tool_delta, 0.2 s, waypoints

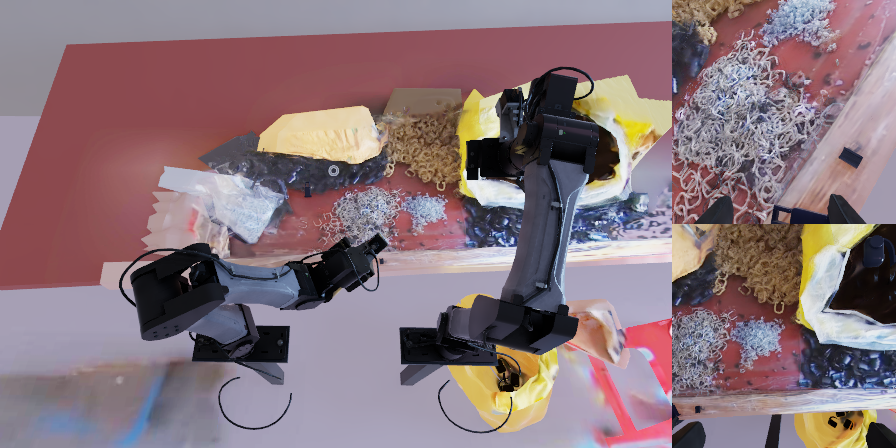R 293 634 451, 2 88 48, 100 -1 -1, 92. L 53 882 376, 45 60 66, 62 33 -72, 57. Camera 939, 0 89 46, 100 0 0

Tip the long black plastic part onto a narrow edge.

R500500500 L506509498479510494502
